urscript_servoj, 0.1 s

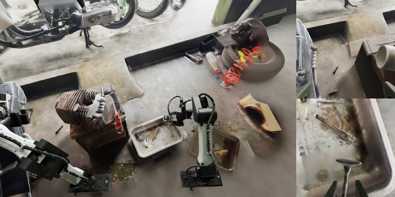R joints 2 141 77 -25 -30 -95, 386 -194 -241, 0 51 -86, 99 10 5, 24. L joints 65 91 94 -61 48 48, 269 566 189, 83 0 -56, 2 -100 3, 94. Camera -143 -3 865, 56 -3 -83, -4 -100 0
servoj([0.0334, 2.4664, 1.3435, -0.4326, -0.5292, -1.6523]) # right
rq_move(189) # right
servoj([1.1318, 1.5811, 1.6398, -1.0643, 0.8455, 0.8375]) # left
rq_move(0) # left

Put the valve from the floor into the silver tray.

servoj([0.1055, 2.3808, 1.2612, -0.4706, -0.5172, -1.7775]) # right
rq_move(255) # right
